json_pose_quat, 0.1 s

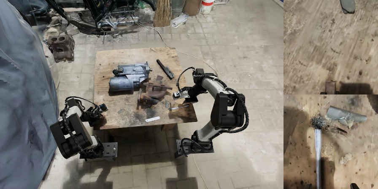R 266 -238 64, -1 35 -94, 99 16 4, 41. L 198 277 16, 28 -50 -82, -89 -45 -3, 10. Camera -142 49 900, 48 -3 -87, -4 -100 1
{"right": {"position": [0.266, -0.238, 0.064], "rotation": [0.119, -0.636, -0.751, -0.130], "gripper": 0.041}, "left": {"position": [0.198, 0.277, 0.016], "rotation": [0.146, 0.811, -0.502, 0.263], "gripper": 0.010}}

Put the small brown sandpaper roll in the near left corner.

{"right": {"position": [0.253, -0.240, 0.055], "rotation": [0.138, -0.641, -0.748, -0.107], "gripper": 0.040}, "left": {"position": [0.192, 0.272, 0.010], "rotation": [0.165, 0.812, -0.496, 0.259], "gripper": 0.000}}
